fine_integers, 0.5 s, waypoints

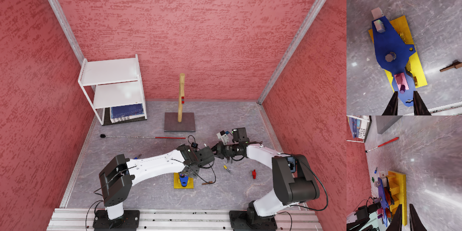R 302 -143 78, 21 76 -62, -2 -63 -78, 10. L 191 -9 120, 28 -3 -96, -32 -94 -7, 21. Camera -116 57 901, 63 0 -77, 1 -100 1
30240,-14310,7826,-22437,1365,-2282,1009,19140,-918,11957,-30456,5212,-4428,2110

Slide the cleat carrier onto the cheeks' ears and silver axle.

31668,-21871,9531,-24664,1181,-4312,3989,19508,-2890,12145,-28905,9819,-6258,3026
